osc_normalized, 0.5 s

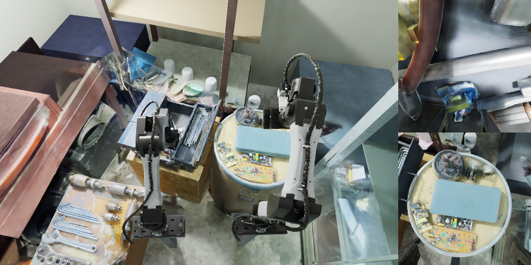R 280 -252 455, 50 -3 -87, -3 -100 1, 93. L 418 147 41, -3 -28 -96, 99 -12 1, 36. Camera -184 31 1135, 53 0 -85, -3 -100 -1

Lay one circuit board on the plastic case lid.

[0.000, 0.000, 0.000, 0.000, 0.000, 0.000, -1.00, -0.028, 0.008, 0.066, 0.004, 0.005, -0.006, 0.21]
